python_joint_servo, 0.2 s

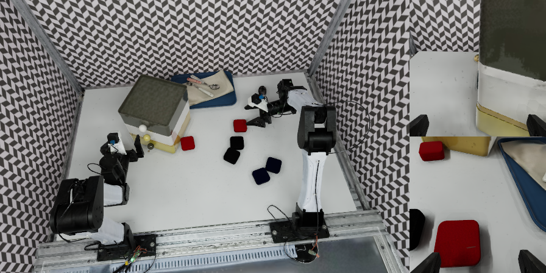R joints -6 135 103 -52 -60 -88, 472 -201 56, 12 85 -51, 99 -11 5, 76. L joints 1 90 13 68 3 -1, 375 306 110, 99 -3 -17, -2 -100 3, 94. Camera -116 29 942, 49 -3 -87, -9 -100 -2
right.servo_j([-0.098, 2.359, 1.792, -0.912, -1.045, -1.537])
right.gripper.move(0.076)
left.servo_j([0.015, 1.577, 0.235, 1.188, 0.051, -0.016])
left.gripper.move(0.094)

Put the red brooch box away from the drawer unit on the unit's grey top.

right.servo_j([-0.086, 2.403, 1.846, -1.068, -1.046, -1.634])
